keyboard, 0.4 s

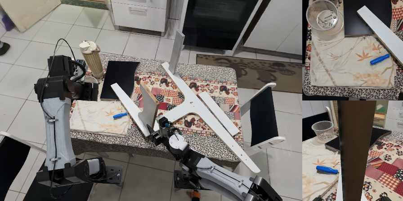R 18 772 316, -56 19 81, 83 6 56, 60. L -263 627 393, 2 87 49, 100 2 -8, 92. Camera 925, 1 87 49, 100 -1 0

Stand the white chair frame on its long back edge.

R> a7 f1 w9
